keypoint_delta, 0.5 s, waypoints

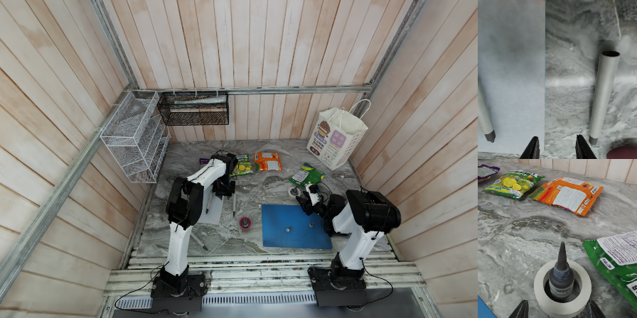R 292 855 478, -52 33 79, 83 1 55, 47. L -84 847 469, -1 99 -11, 100 1 -5, 30. Camera 905, -1 76 64, 100 2 0

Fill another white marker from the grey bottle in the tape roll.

R500500500496500497504501502 L533498498510498496499500493
